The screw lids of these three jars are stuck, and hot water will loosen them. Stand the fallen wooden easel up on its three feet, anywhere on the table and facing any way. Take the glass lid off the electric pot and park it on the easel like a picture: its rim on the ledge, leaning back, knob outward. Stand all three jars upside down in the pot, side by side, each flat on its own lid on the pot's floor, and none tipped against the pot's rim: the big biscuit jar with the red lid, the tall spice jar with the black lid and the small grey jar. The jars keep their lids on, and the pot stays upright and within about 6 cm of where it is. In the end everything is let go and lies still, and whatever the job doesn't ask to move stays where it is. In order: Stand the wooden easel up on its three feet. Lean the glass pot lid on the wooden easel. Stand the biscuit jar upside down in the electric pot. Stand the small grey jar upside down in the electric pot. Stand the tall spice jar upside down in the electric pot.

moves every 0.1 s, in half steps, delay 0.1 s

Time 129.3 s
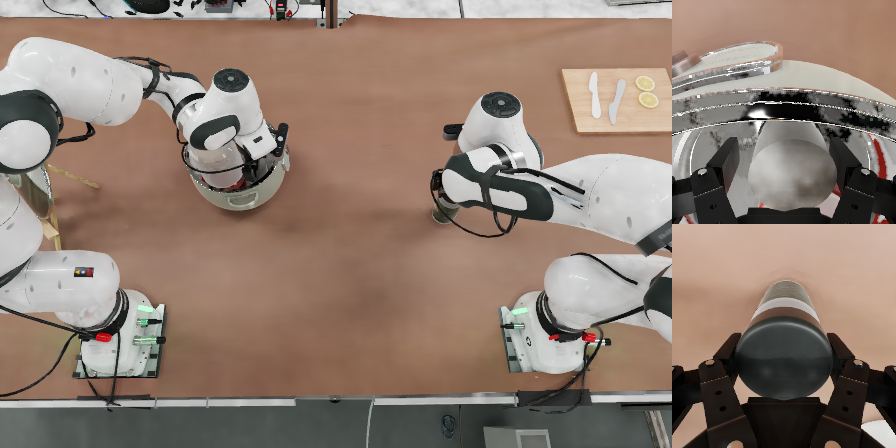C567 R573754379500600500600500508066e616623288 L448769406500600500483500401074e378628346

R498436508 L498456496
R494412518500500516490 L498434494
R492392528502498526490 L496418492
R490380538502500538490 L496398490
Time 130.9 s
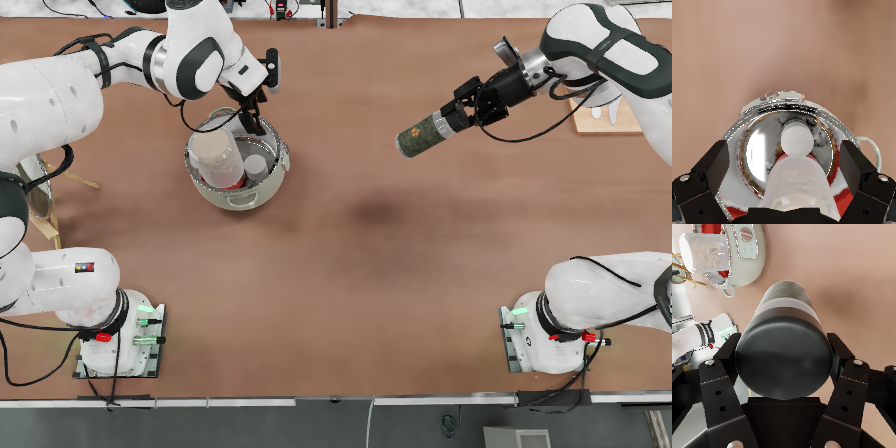C567 R560705403423563491563577498066e628620297 L459716412526596503507502400088e380619312

R466460568494500552490 L542410506490476454500
R466466568494500552490 L548414508490478452500
R468470568494500552490 L552416510488478452500
R468476568494500552490 L554420514488480450500e486498496
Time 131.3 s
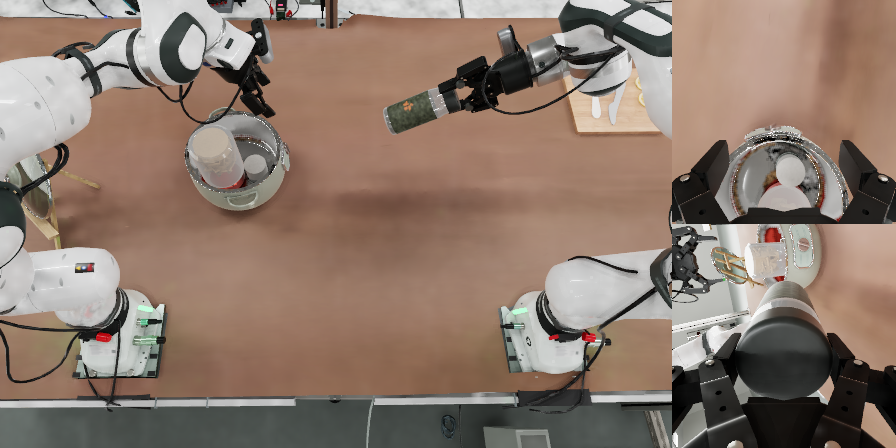C567 R556699410410542490542590495066e629620308 L464706415543590504520495402088e380618309

R468482568494500552490 L558422518488480450500
R468490568494500552490 L560428522486480450500
R468494568494500552490 L564432526486480448500
R468502568494502552490 L568440532484482448500
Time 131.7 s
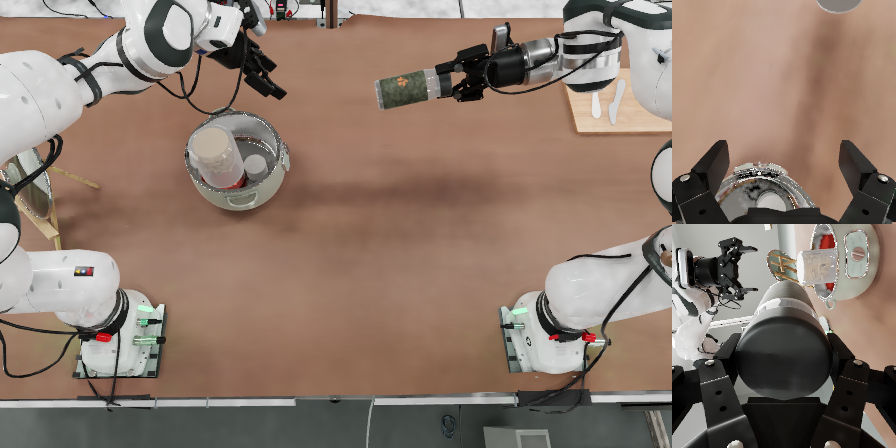C567 R552695419402515490516598491066e628622324 L471695418562578506530483406088e378618309

R468506570494502552490 L572444540482484448500
R468512570494502552490 L574450546482484448500
R470516568494502552490 L578452550480486446500
R464516562496500546490 L580456554480486446500
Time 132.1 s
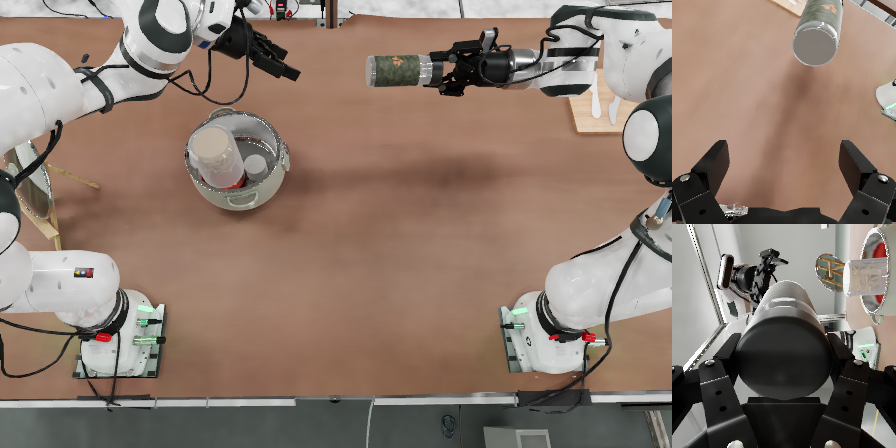C567 R548695427401487492489598487066e627628341 L479687422578563507535466413088e378618313

R458512552496500540490 L580460556480488446500
R450498536498500528490 L580470552482490452500
R446484520500500518490 L578478548486492460500
R456478510502500510490 L564484538492494470500
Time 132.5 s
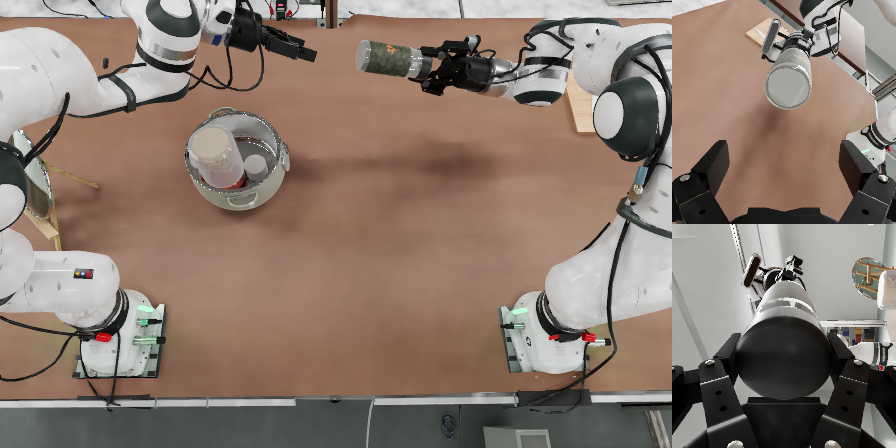C567 R541698435406468493469594484066e624636355 L490682428590543506531447421088e378620323

R464474502 L560490530498496478500
R470478500 L554494522500496484500
R474484500 L548496516502496488500
R476488500 L544496514502498490500
